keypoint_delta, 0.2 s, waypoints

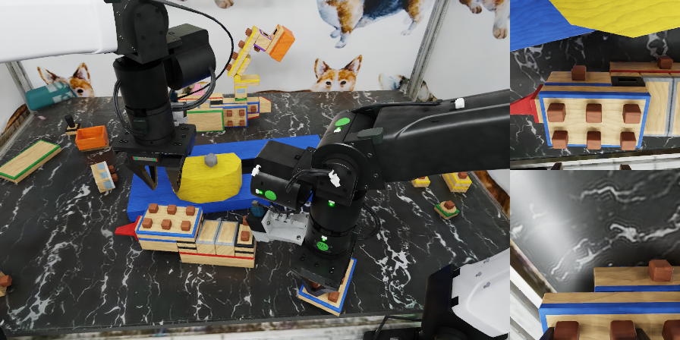R 97 443 257, 0 100 -2, 46 1 89, 45. L -140 355 367, 0 100 -3, 100 0 -8, 33. Camera 505, 0 67 74, 100 0 0

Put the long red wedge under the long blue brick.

R506515494532499525490499445 L497499501505500501496500501
